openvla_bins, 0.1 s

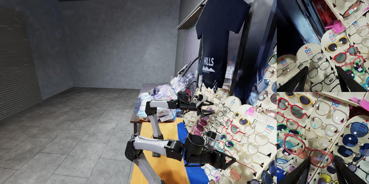R 407 298 614, 99 6 10, 11 -13 -99, 60. L 474 104 866, 93 3 -38, -28 71 -65, 73. Camera 860, 0 -95 -30

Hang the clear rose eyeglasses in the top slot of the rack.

130 130 129 128 127 128 147 128 128 128 128 128 128 200
